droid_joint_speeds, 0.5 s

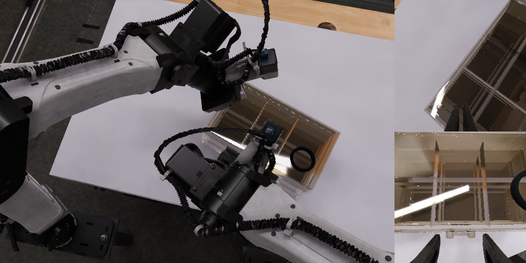R joints 62 73 39 -53 38 82, 180 -107 93, 57 -24 -79, -36 -93 2, 52. L joints -35 99 67 -25 22 32, 313 -63 119, 19 -60 -78, -96 -30 -1, 5. Camera 14 -40 709, 33 7 -94, 20 -98 0

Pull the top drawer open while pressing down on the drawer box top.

[0.00, 0.00, 0.00, 0.00, 0.00, 0.00, 0.45, 0.00, 0.00, 0.00, 0.00, 0.00, 0.00, 0.93]
